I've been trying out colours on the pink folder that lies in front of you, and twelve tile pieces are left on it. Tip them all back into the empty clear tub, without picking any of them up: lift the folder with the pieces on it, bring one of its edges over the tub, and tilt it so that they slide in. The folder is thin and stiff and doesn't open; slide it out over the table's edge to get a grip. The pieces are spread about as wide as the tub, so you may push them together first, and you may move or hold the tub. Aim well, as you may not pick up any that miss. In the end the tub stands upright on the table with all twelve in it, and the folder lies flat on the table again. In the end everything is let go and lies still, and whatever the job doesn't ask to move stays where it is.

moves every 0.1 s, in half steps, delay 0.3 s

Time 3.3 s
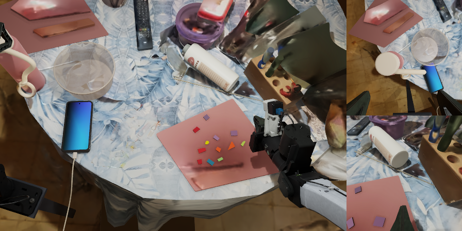C567 R575694333482548586598499521000 L415636353515588546595500469092

R503558493 L557506471523512509500
R503540497 L553514474523510509500
R503532495 L553520474523508509500
R503526495 L552522474523508509500
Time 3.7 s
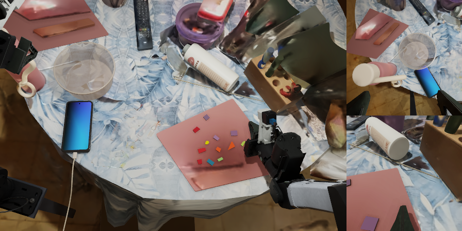C567 R575706333482544588598499521000 L430636348520582553589508454092

R503520495 L550524474525506509500
R503520493 L550526474526508508500
R502520491 L546526475528506508500
R496520491 L546528475528506508492
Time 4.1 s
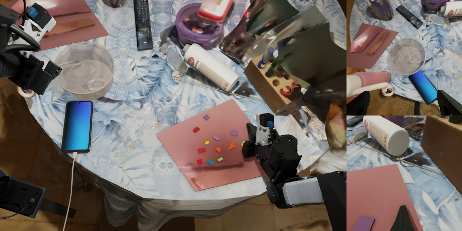C567 R575709334481543588598499521000 L443640343524577559582517445092

R485520489494498501500 L545528473528508508492
R478520486494500501500 L543526474528508506495
R467520483494498501500 L543524472530508506489
R461520480492500502500 L544524469532508505489
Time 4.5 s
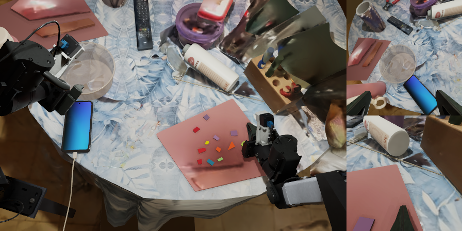C567 R575709334482542589598498521000 L455647337529569566574528438087

R461520480492500502500 L540524470530508506495
R463520480492502502500 L540526468530510506489
R463520482492502500500 L542528466530510507489
R465520483492502500500 L541528464529512510495
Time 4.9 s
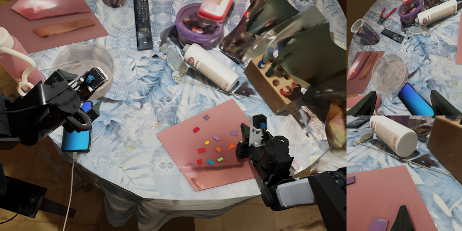C567 R569709333481542589597498522000 L466652330536560571566538435074

R463520484492502500500 L541528462529512512490
R457520483492500502500 L542526458531514511490
R455520483492498502500 L538526459531514511495
R460520486490498502500 L537526457532514513490
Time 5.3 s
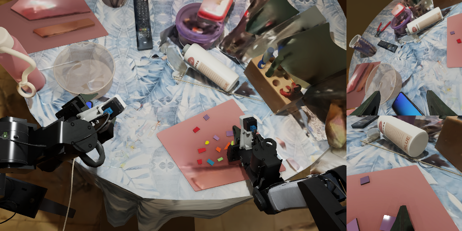C567 R564709331482541589598497521000 L475657322543551574559547434062

R467520491490500502500 L539524454532514513490
R470518493492500502500 L539524454532512513495
R478510493492498502500 L536526453532512515500
R488500494492498502500 L538526450532514515500
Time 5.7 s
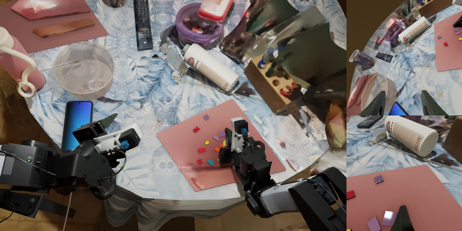C567 R558709329482541589598497521000 L484662313551542575550557435048

R493490497492498502500 L538526450532514515500
R490470502490496500514 L538530450533514517500
R490452508490494500507 L538532448533514519500
R485434516490492502500 L540534448535514519500
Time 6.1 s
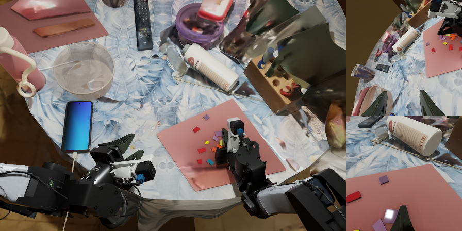C567 R556709328483543589598497520000 L494666303558533574541567438045

R476436530490490502507 L543536447535514521500
R467436544490488502510 L542538450534512523500
R462442552490488502506 L546538449534512523500
R472448541497490505500 L537512463523508513500
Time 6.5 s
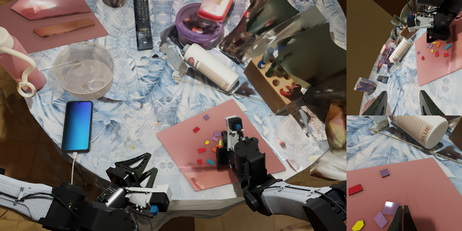C567 R555708326484555582597495522007 L503671293565525572532576444045

R477452542497490503512 L543508464523508509500
R478466540487490499512 L550512460524508507500
R474466547485490497506 L558528450527512512500
R477470542492492500500 L539524463523508513500
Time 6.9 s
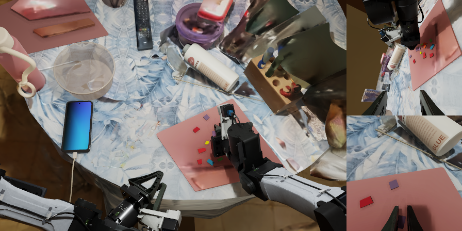C567 R551705331482564575596495527017 L509680285568522570519587454045

R480482537487490499511 L540524466525508513500
R481490535481490496511 L549524462525510509500
R475484545481488496506 L558540456530512514500
R480478539490492500500 L540536466524508515500
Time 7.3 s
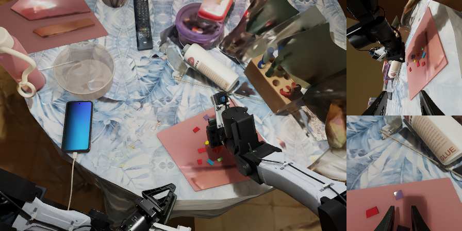C567 R547703335481571568595495532028 L516685279571518568513592462045

R480478539490490500511 L540538468526510515500
R482484537483490498511 L548538467525510509500
R479486542481490498506 L551548464527512512500
R482484539488492501500 L538546469524510515500
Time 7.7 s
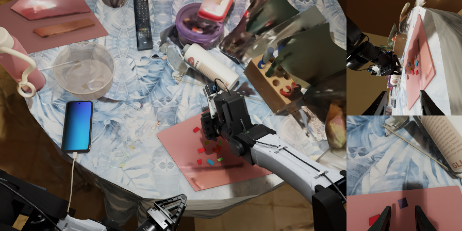C567 R544703339482580558593495536038 L523692274574513566507596473045

R483482535490492502510 L531536475521510512500
R485484532488492501510 L532524476518510506500
R487486532488492501506 L530526479516510507500
R489486531492494502500 L524528480516508507500
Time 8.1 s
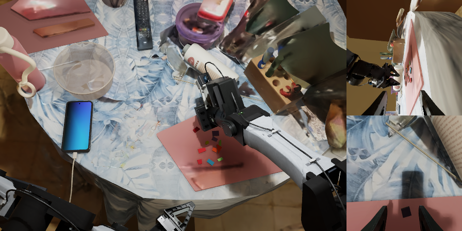C567 R541703342483586547591495540048 L529700271576509565502599484045

R492486526492496502500 L521520483511508504500
R495486524494496501500 L519516485509506504500
R496488519 L517510486507506503500
R498488519497496503500 L518508488504506499500
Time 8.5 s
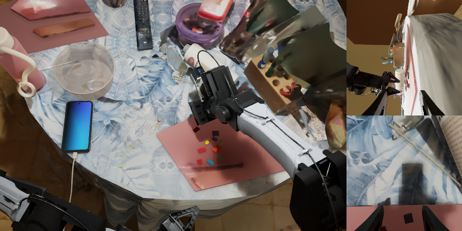C567 R538703345484590540590496544056 L532704270577506563499600492045

R498490517495496503500 L516512488506506499500
R495490522495496503500 L516516490506506501500
R498490519495498503500 L514516491506504501500
R500490516 L513508493
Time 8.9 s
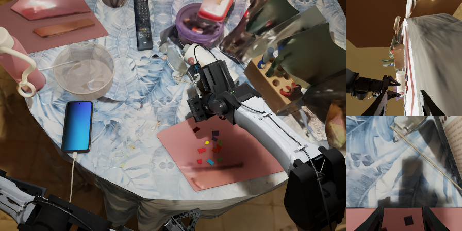C567 R537703347485592537589497545056 L533706269578505562497600496045

R503488514 L513502493
R503488512 L511500493
R504490509 L511498493
R505490511 L509500494
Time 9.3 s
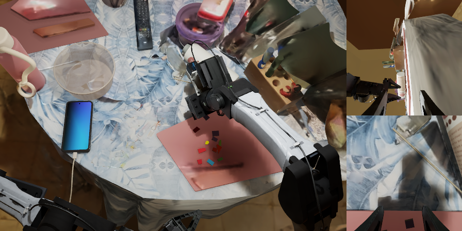C567 R536703348485593534589497546056 L534708268579504561496600499045

R504492509 L509500494
R501496506 L507502494
L503502497
hold
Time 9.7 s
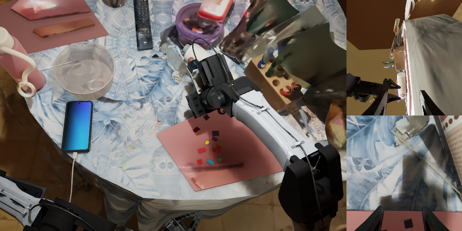C567 R537702349484593534589498546056 L534708268579504561496600499045

hold
hold
hold
hold
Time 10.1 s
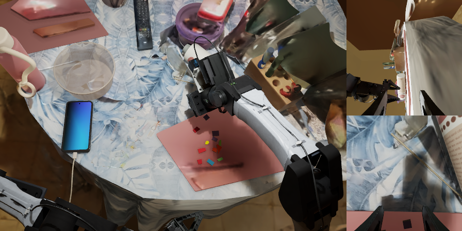C567 R537702349483593534589499546056 L535708268580503561497600499045

R500510500
R500522500
R500546500
R503572495
R507582486493500495500
R510578479491500496500
R509550484493500497500
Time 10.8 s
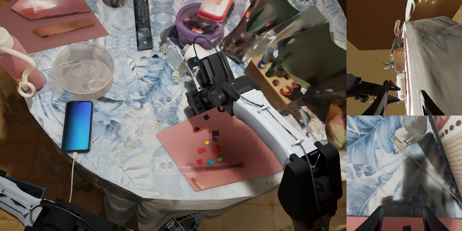C567 R536703351482591537589499546056 L535708268580503560497600499045

R507528486
R513524475
R518524463
R526524443493500497500
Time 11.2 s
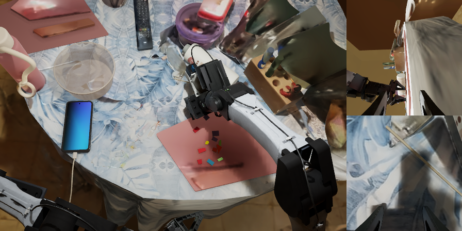C567 R536711351482592536589499546056 L535708268580503560497600499045

R535524427491500496500
R537524420488502494500
R537524420488502494500
R537522420491502496500
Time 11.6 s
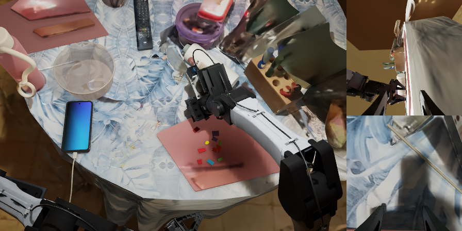C567 R537711349481590538588499547056 L535708268580503560497600499045

R539522417491502496500
R539524417490502494500
R539524417488502494500
R538524422488502494500
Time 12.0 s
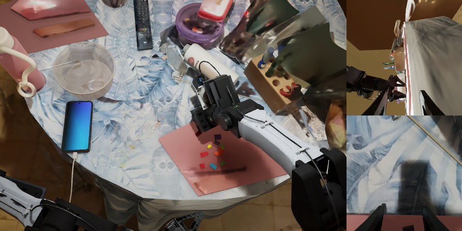C567 R541710341481590538588499547056 L535708268580503560497600499045

R535524427490502494500
R528512440490502494500
R522502454488502494500
R523464464490502494505
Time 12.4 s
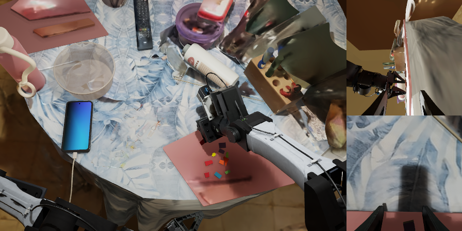C567 R544710334480590539588499547056 L535708268580503560497600499045

R522428470493502495505
R541398481502506500507
R556370495513510505505
R580366492518514506508
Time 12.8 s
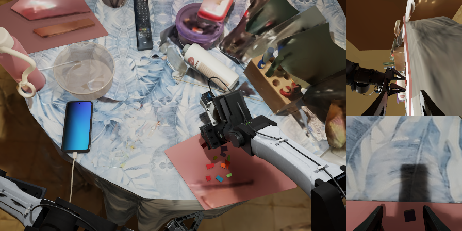C567 R547709327484593532588499547059 L535708268580503560497600499045

R592378481518514506506
R597400468513512505508
R602422452507510503506
R603432448504510501509
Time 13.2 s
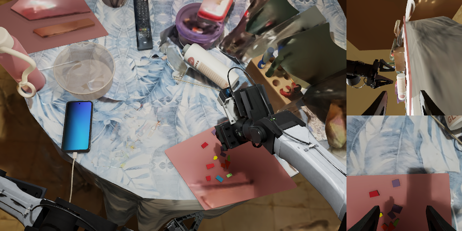C567 R558694324486594532591499541068 L535708268580503560497600499045

R601434448504510501506
R599432449504510501509
R597432449506508501506
R590432455509506502508
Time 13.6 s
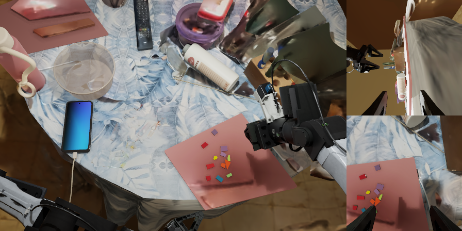C567 R575680319488592536594499533078 L535708268580503560497600499045

R586426462511506502505
R562432476513502501505
R540442485515498501500
R514460491513496501500
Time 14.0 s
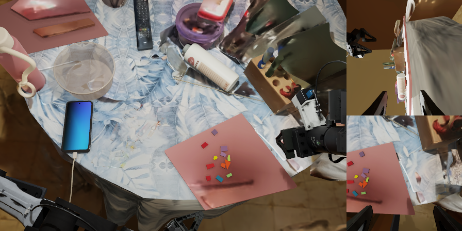C567 R593672311491593535597500524088 L535708268580503560497600499045

R502472491508496500500
R497476495508496500500
R497476495508498500500
R499478494508498500500
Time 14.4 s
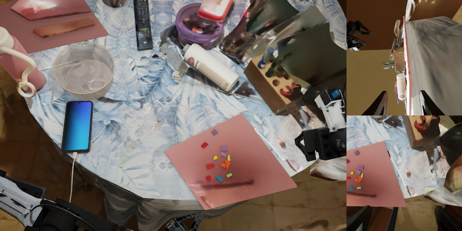C567 R600666309491592537597500523091 L535708268580503560497600499045

R499478496508500500500
R499480496508500500500
R499488496
R500496498
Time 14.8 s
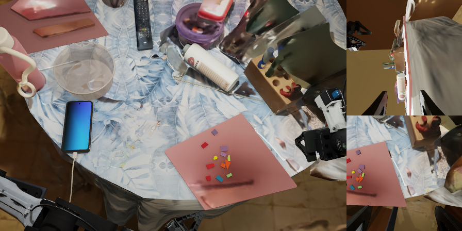C567 R600665309490592538597500524091 L535708268580503560497600499045

hold
R500504500
R500504500
R500504500
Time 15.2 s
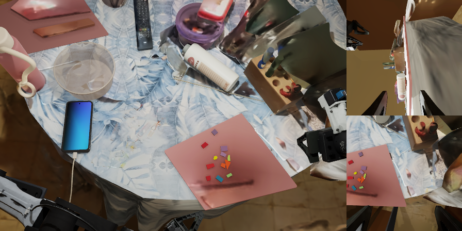C567 R600663308490591541597500524091 L535708268580503560497600499045

R500504500
R500504500
R500504500
R500506500
R502506500
R502506498
R500506498
R500506498
R500506498
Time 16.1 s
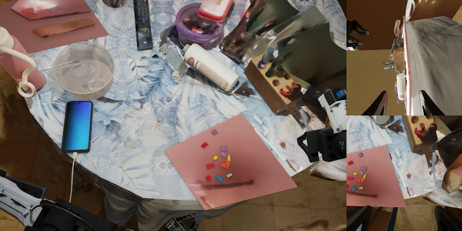C567 R600663308490591541597499524091 L535708268580503560497600499045

R500506498
R500504498
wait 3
L510504508500502500494
L518506516500504500494
L528510524500506500493
L535510535500508500500
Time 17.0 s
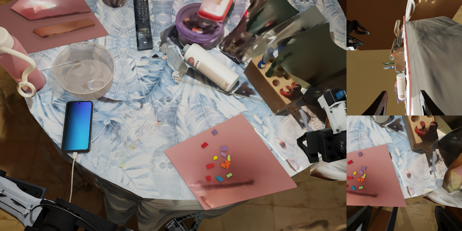C567 R600663308490591541597500524091 L535708267580503560497600499044

L537510535500508500495
L535508527502510500500
L525504513502508500475
L515502505502506500476
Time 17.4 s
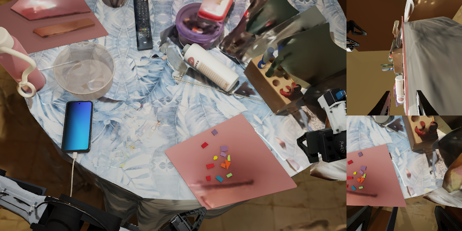C567 R600663308490591541597500524091 L538710271580503559497600498035

L508498500502504502489
L506498501
L506498501
L506498501
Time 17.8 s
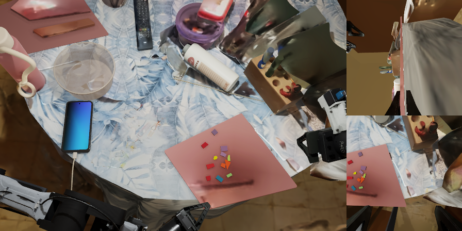C567 R600663308490591541597500524091 L541712274582503557498600498009

L505498503
L503500503
L501500504
hold
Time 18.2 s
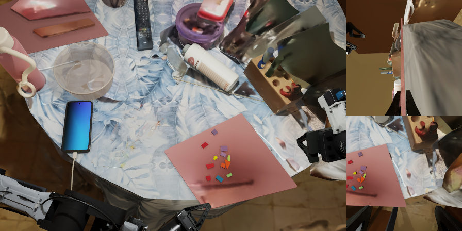C567 R600663308490591541597500524091 L542711273583503556498600498009

hold
L500500500500500500491
L500500500500500500492
hold
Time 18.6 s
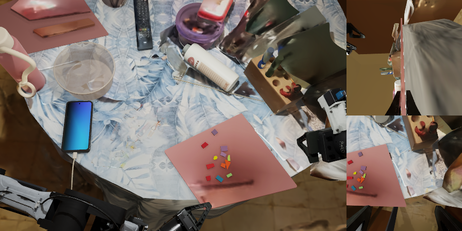C567 R600663308490591541597500524091 L542711274583503556497600499009

L498504500
L498504502
L498494500
L498482500
L495456503
L491428506502498500496
L478394519502494498496
L466372530499490494496
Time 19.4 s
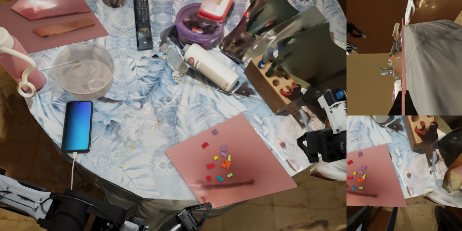C567 R600663308490591541597500524091 L542711274583503556498600498005

L448356551495480487496
L435350566494474481496
L425382574491468479496
L423418575492468483496
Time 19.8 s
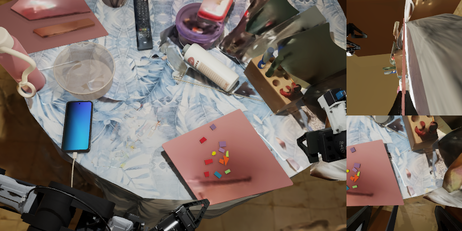C567 R600663308490591541597500524091 L538702276582507557491600501005

L422444571493468485496
L442454550493476485496
L444448550492476481496
L436444553491474479496
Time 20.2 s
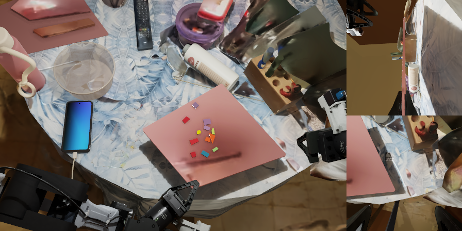C567 R600663308490591541597500524091 L529689286575505566494600499005

L424444564491470479496
L442448550491474479496
L442452550491474479496
L434454552491474479496
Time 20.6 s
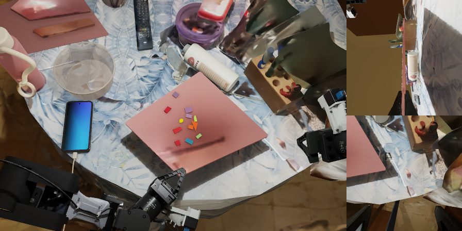C567 R600663308490591541597500524091 L520688294568506573494600498005

L422456563491470479496
L440458551494476481496
L439460549494476481496
L435462549494476483496
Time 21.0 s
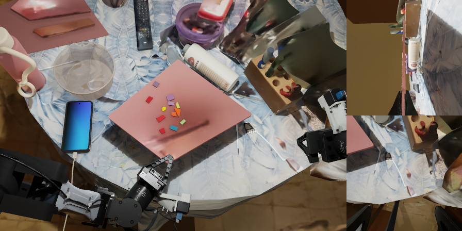C567 R600663308490591541597500524091 L512685302560505580497600495005

L428460555494474481496
L439462547494476483496
L447468537496480484496
L453470529496482484496
